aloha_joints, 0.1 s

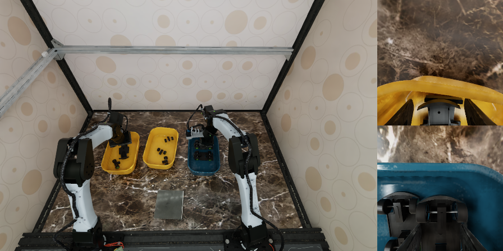R joints 15 134 115 -65 -13 -72, 453 -140 42, 3 25 -97, 100 -5 2, 49. L joints -3 121 86 -33 -6 -15, 481 301 25, 38 9 -92, 23 -97 1, 64. Camera -116 -44 866, 65 -2 -76, -2 -100 2
[-0.047, 2.106, 1.495, -0.571, -0.106, -0.257, 0.69, 0.270, 2.344, 2.004, -1.129, -0.230, -1.249, 0.53]

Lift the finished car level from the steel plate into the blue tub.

[-0.047, 2.106, 1.495, -0.571, -0.106, -0.257, 0.68, 0.265, 2.363, 1.962, -1.084, -0.245, -1.251, 0.48]
